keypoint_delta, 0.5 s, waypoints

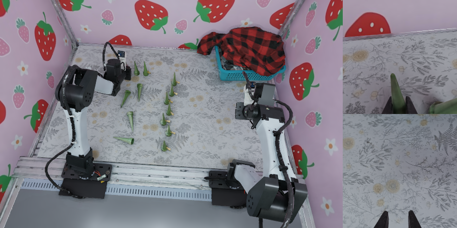R 315 720 427, 4 83 56, 100 0 -6, 22. L -225 821 753, 11 40 91, 99 5 -14, 14. Camera 876, 2 87 49, 100 -2 0

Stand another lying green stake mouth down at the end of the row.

R501499501494501499503502499 L499514499490480509517480505
